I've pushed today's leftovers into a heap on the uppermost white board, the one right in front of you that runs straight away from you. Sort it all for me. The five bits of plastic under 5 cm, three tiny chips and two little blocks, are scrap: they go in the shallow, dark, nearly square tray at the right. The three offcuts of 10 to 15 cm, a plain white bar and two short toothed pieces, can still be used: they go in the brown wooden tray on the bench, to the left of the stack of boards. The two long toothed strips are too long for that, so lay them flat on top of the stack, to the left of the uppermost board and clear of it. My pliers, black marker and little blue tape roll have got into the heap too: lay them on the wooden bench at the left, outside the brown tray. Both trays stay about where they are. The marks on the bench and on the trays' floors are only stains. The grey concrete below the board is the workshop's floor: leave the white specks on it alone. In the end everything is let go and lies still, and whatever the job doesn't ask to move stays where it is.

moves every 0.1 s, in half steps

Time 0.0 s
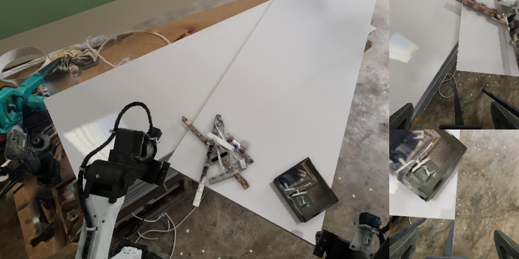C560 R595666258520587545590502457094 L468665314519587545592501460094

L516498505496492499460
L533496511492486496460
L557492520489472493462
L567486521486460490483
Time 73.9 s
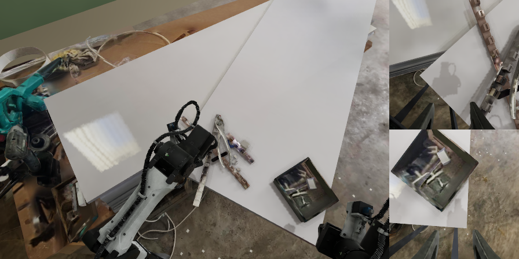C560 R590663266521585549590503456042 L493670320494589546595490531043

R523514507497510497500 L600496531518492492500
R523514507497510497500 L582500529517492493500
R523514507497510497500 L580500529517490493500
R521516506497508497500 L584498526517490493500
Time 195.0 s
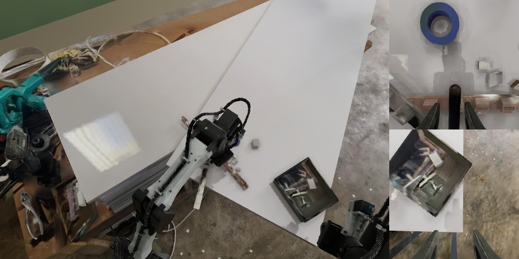C560 R593664267525585547588501453042 L523687329520596518560502420031

L505508503
L505508503
L504508501
L504508501
L504508501496500499495
L503508501496500499495
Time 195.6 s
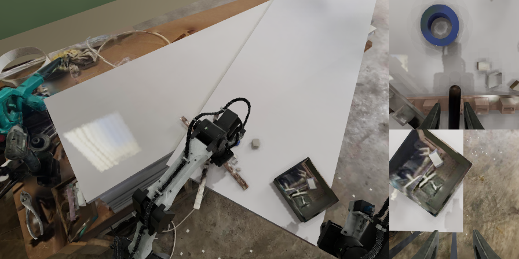C560 R593664267525585547588501453042 L523687329520596518560502420028

L504508501497502499490
L504508501498502501490
L504508501498502501490
L503508501498500501491
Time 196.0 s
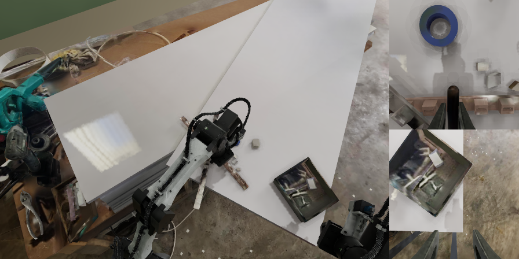C560 R593664267525585547588501453042 L523687329521596518560502420014

L503508501498500501492
L503508501498500501494
L503508501498500501495
L503508501498500501495
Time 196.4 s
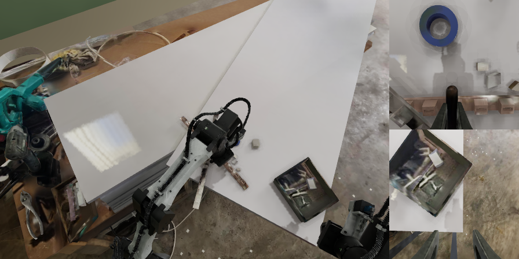C560 R593664267525585547588501453042 L523687329521596518560502420012

L506506498494502500505
L506502494491504499500
L510472497501502489500
L506444494509502482500
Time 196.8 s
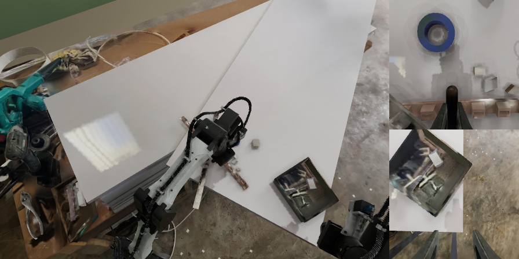C560 R593664267525585547588501453042 L525687330523596517559500419012

L500440494508500487500
L496434495507500489500
L494426495509498489500
L491438490506498492500
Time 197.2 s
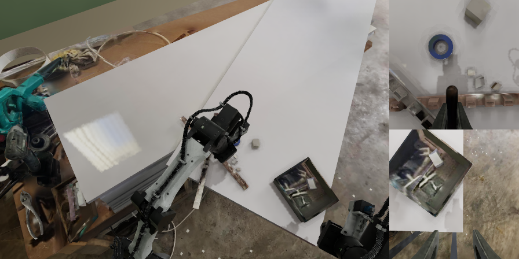C560 R593664267525585547588501453042 L527678331530592523559501419012

L482462489506498498500
L479464492509498501500
L481468493509498501500
L481470493509498501500
L481468493506498500500
L481470493506498500500
L483468493506498500500
L483470493506498500500
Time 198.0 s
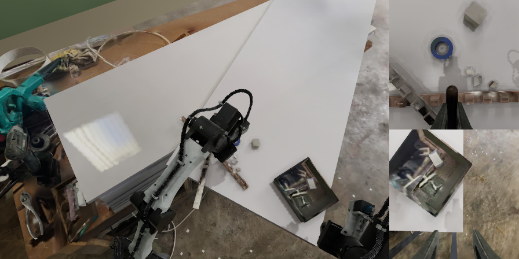C560 R593664267525585547588501453042 L527676331531592524559501419012

L483470493506498500500
L483472493506498500500
L483472493506498500500
L483472493506498500500
L483472493506498500500
L483472493506498500500
L483472493506498500500
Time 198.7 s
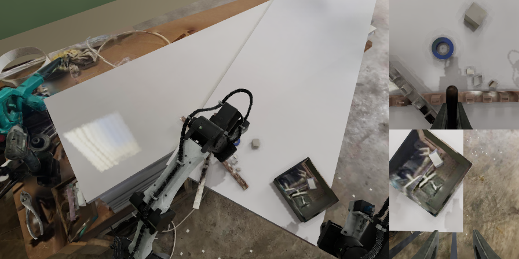C560 R593664267525585547588501453042 L526675331531592525559502419012

L485474492
L488482495
L493492498
hold
